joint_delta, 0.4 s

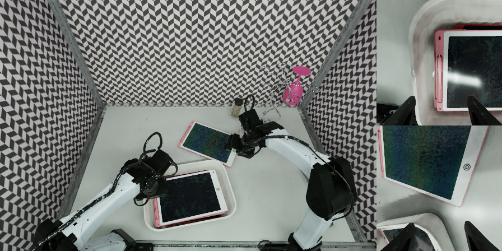R joints 22 103 81 -46 -11 39, 372 -114 111, 26 32 -91, -20 -91 -37, 63. L joints -34 68 54 -67 -8 -46, 184 207 115, 18 4 -98, 21 -98 0, 62. Camera -120 75 882, 63 0 -77, 1 -100 0

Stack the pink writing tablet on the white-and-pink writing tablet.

R604460495413589465501 L502498508498510497501
